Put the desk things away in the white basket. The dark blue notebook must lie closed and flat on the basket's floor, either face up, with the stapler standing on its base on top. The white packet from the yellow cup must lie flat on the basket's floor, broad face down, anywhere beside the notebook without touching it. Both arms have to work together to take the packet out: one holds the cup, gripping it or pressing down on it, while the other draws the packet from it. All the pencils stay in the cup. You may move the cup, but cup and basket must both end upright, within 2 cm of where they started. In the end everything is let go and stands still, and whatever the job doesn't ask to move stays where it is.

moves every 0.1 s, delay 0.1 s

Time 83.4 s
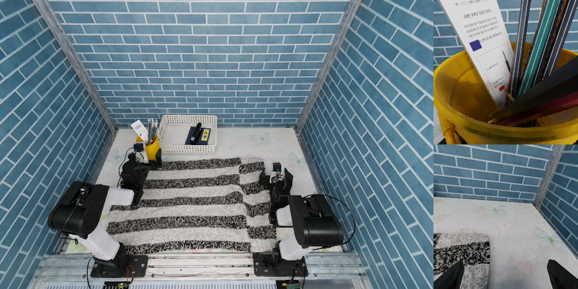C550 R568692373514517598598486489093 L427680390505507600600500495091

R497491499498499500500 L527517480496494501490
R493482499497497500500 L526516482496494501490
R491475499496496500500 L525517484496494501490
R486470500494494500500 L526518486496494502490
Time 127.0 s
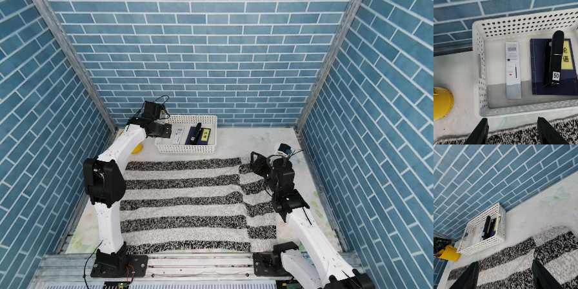C550 R543659368478527594579562500060 L437677417507577563599500488055

hold
hold
hold
hold
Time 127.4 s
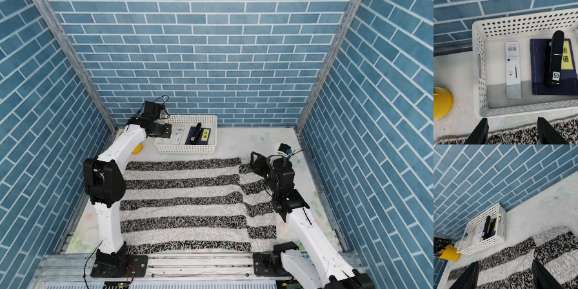C550 R543659368478527594579562500060 L437677417507577563599500488055

done
